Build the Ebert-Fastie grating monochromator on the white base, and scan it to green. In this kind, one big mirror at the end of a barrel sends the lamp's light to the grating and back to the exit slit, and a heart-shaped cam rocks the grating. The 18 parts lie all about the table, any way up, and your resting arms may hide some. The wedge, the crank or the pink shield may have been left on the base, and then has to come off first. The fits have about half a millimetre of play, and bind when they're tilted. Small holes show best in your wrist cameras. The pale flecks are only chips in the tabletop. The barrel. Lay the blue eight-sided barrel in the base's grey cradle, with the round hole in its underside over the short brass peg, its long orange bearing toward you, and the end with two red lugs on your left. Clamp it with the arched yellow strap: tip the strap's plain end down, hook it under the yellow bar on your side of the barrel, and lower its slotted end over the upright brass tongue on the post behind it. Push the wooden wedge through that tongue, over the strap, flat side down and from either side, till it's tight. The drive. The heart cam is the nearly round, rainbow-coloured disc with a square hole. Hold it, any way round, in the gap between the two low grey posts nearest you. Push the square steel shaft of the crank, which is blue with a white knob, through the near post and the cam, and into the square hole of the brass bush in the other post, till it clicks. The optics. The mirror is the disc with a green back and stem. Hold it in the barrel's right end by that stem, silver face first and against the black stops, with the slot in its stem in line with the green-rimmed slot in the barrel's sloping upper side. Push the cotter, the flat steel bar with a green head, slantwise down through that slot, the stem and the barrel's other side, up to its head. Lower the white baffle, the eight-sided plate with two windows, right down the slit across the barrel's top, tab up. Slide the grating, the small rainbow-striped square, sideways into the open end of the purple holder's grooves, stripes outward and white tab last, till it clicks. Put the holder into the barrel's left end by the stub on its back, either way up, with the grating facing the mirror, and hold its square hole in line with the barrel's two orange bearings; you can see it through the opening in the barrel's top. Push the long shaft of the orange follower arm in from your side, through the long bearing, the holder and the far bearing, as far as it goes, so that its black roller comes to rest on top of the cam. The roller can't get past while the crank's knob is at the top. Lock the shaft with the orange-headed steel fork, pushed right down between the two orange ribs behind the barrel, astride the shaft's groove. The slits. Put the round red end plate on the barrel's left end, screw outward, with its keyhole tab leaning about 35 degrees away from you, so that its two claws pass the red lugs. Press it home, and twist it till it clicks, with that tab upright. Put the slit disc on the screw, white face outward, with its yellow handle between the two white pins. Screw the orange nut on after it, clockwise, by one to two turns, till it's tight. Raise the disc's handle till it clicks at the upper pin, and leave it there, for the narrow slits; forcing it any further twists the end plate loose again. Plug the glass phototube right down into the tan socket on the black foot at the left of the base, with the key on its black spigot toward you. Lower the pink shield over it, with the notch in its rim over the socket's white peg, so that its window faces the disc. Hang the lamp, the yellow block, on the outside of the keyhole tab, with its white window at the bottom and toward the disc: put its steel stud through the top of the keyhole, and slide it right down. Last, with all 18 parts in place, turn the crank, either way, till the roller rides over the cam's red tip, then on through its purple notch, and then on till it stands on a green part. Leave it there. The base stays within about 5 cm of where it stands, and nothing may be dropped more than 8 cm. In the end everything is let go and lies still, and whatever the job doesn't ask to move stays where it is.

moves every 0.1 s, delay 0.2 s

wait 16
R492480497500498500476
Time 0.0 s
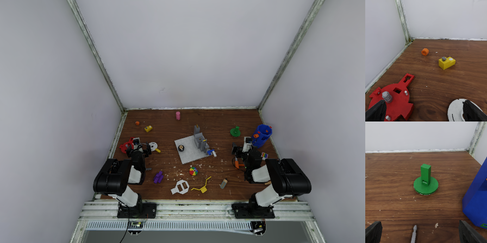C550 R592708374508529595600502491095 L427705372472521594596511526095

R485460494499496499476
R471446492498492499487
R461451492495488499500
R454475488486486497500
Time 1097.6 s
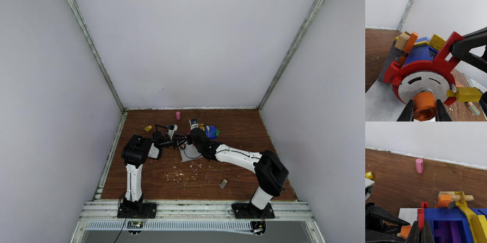C550 R510682382480544588597499522006 L505700378597502523521449417027

L499502502499499500488
L500502502
L499502502
L500502502
L500502502
L500502502
L500502502
L500502502
L500502502
L500502502
L499502502
L499502502
L500502502
L500502502
L500502502488499497490
L499501502476499494490
L499501502465499492490
L499501502457499490490
L500501502453499489490
L500501502450499488490
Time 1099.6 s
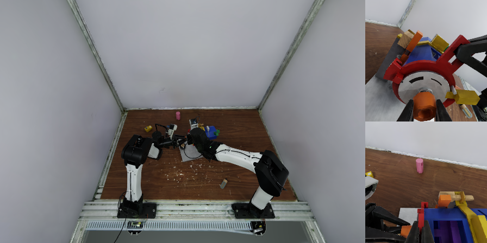C550 R510682382480544587597500523006 L505700378597502523519438424027

L500501502448499487490
L500501502448499487490
L500502502451499488490
L500501502454499489490
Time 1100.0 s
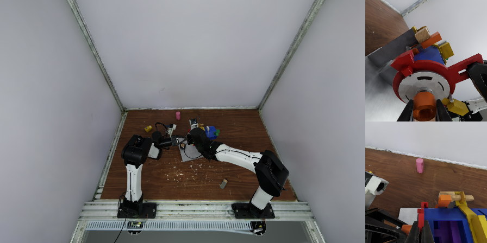C550 R510682382479544587597500523006 L504700378597502523512410457027

L499501503453499489490
L499501503452499488490
L500501502464499491490
L501501502477499494490
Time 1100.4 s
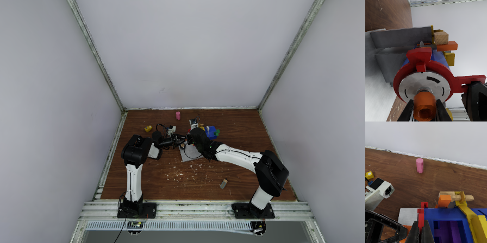C550 R510682382479544587597500523006 L504700378597502523503400497027

L500501502488500497490
L500501502492499498490
L500501502495499499490
L500501502496499499490
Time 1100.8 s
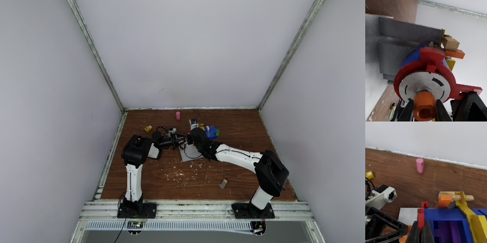C550 R510682382479544587597500523006 L504699378597502523498402518027

L499501503496499499490
L500501503496499499490
L500501502496499499490
L500501502496499499490
L500501502497499499490
L500501502497499499490
L500501502497499499490
L502500501497498499490
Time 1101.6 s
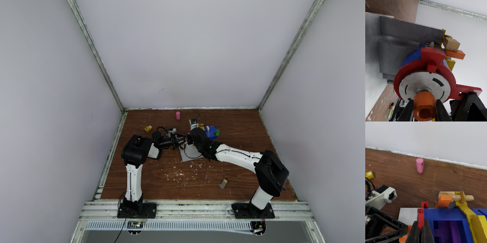C550 R510682382479544587597500523006 L504699378597502523498402519027

L504500500497497500490
L503500500497497500490
L503500500497497500490
L503500500497498500490
L503500500498498500490
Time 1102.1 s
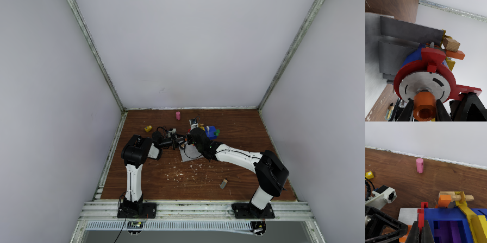C550 R510682382479544587597500523006 L504699378597502523497402520027

L503500500509498503490
L503500500519498505490
L504500500529498508490
L504499500535498509490
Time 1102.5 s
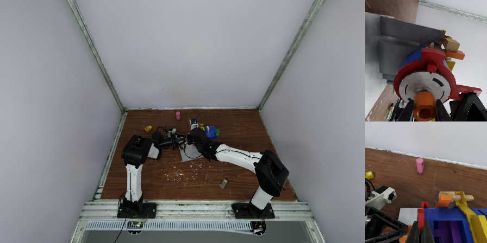C550 R510682382479544587597500523006 L504699378597502524498402518027

L503499500538499510490
L503499500539499511490
L503499500541499511490
L503499500542499511490
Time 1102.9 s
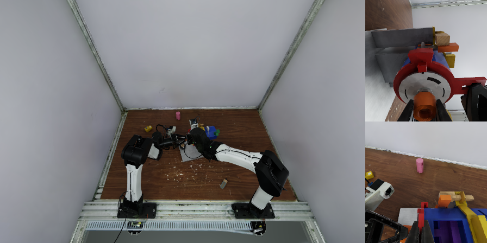C550 R510682382479544587597500523006 L505700378597502525505401489027

L504499500542499511490
L504499500542499511490
L503499499531499508490
L502499499520499506490
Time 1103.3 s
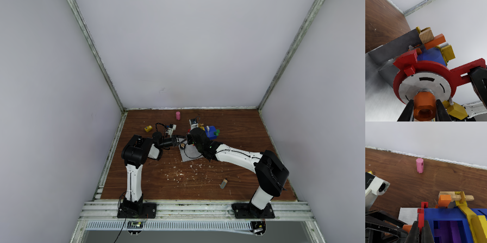C550 R510682382479544587597500523006 L505700378597502525514412454027

L502499500511499503490
L502499500507499502490
L502499500505499502490
L502499500504499502490
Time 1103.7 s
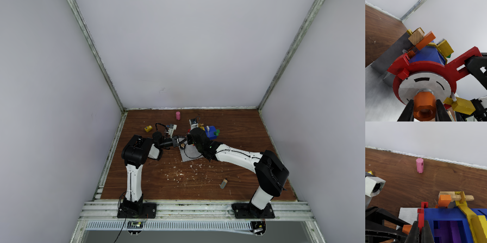C550 R510682382479544587597500523006 L505700378597502525518423439027

L502499500504499501490
L502499500503499501490
L502499500503499501490
L502499500503499501490
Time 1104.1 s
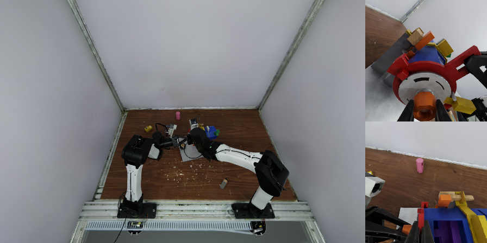C550 R510682382479544587597500523006 L505700378597502525518424438027

L502499500503499501490
L502499500
L502499500
L502499500517499505490
L503500500532499508490
L503500500544499511490
L503500500550499513490
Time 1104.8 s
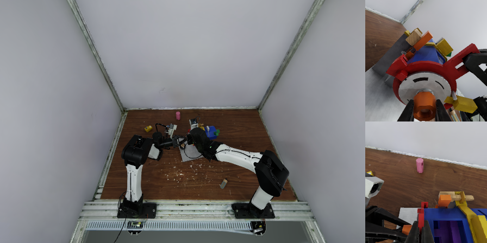C550 R510682382479544587597500523006 L505700378597502526520430432027

L503500500553500514490
L503500500555500515490
L502500500556500515490
L503499500557500515490
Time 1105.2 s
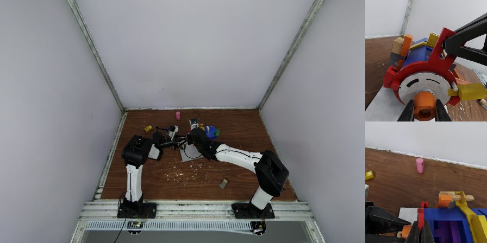C550 R510682382479544587597500523006 L505701379596502526526470408027

L503500500556500515490
L502500499556500515490
L502500500556500515490
L502500499556500515490
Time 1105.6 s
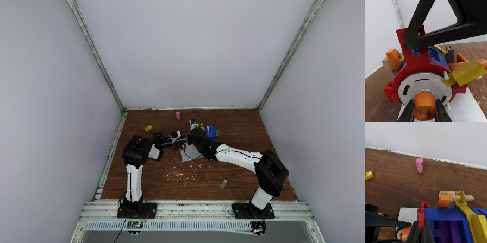C550 R510682382479544587597500523006 L505701379596501527525525406026

L502500499556500515490
L502500499556500515490
L502500499556500514490
L502500499556501515490
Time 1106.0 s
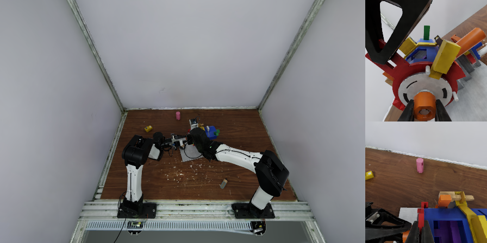C550 R510682381479544587597500523006 L505701380596501527518572433026

L502500499555501514490
L502500499555501514490
L502500499555501514490
L502500499556501515490
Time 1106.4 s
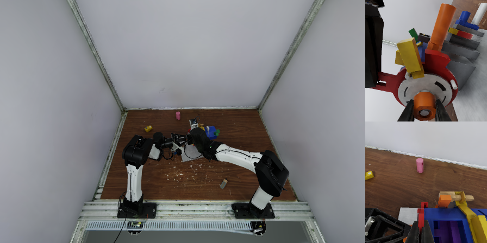C550 R510682381479544587597499523006 L506700380596501527504598480026

L502500499540501510490
L502500499525501506490
L502500499512502503490
L502500499506502501490
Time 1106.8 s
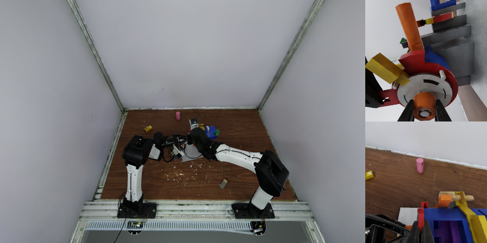C550 R510682381479544587597499523006 L506700380596501527491596527026

L502500499503502500490
hold
hold
hold
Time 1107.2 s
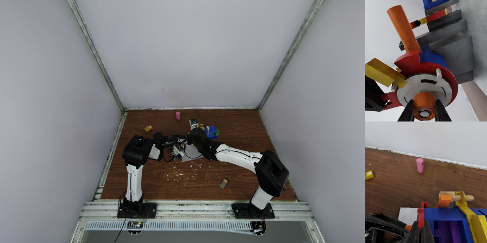C550 R510682381479544587597499523006 L506700380596501527489593535026

hold
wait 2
L500500500500501499527
L500500501501501500527
L499501500500501500518
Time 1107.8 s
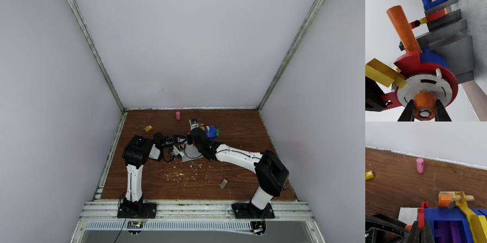C550 R510682381479544587597499523006 L506700381596501527489593536030

L498506498
L498508497478501496500
L498508497459501491500
L498509497443501487500
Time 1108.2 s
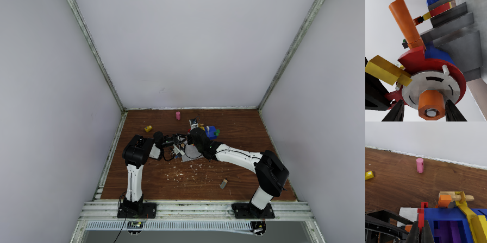C550 R510682381479544587597499523006 L506697381596498527491592538052

L498509497435501485500
L498509497431502484500
L498509497429502483500
L498509497427502483500
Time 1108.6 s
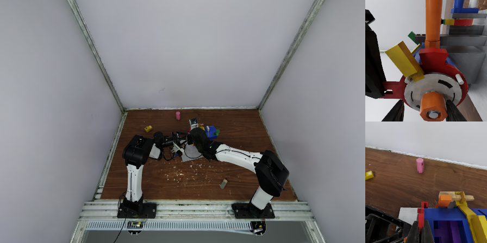C550 R510682381479544587597499523006 L506698381596498527504600494052

L498509497427501483500
L498509497427501483500
L498509497427501483500
L498509497426501483500
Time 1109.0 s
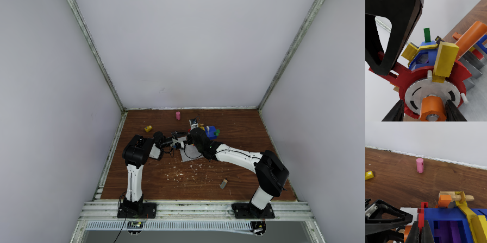C550 R510682381479544587597499523006 L506698381596498527519574436052

L498509497426501483500
L498509497426501483500
L498509497427501483500
L498509497445501488500
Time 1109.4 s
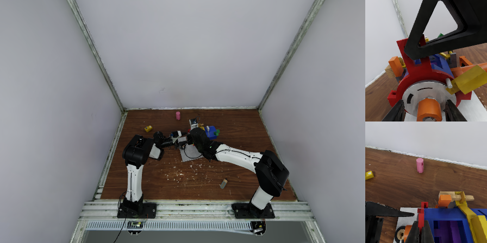C550 R510682381479544587597499523006 L507699380596499527527516405052

L498509497464501493500
L498509497480501497500
L498509497488501499500
L498509497492500500500
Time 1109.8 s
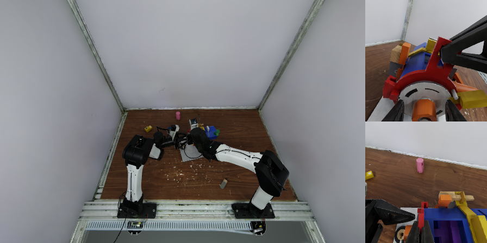C550 R510682381479544587597499523006 L507699380596499527526467409052

L498509497494500501500
L498509497496500501500
L498509497496500502500
L498509497497500502500
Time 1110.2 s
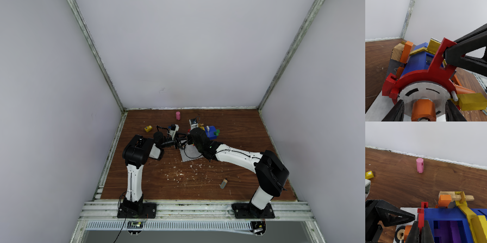C550 R510682381479544587597499523006 L507699380596499527525462411052

L498509497497501502500
L497509497496501502500
L497509497497500502500
L497509497497500502500
L497509497497500502500
L497509497497500502500
L497509497497500502500
L497508497497500501500
L498507497
L498504498
L498503499
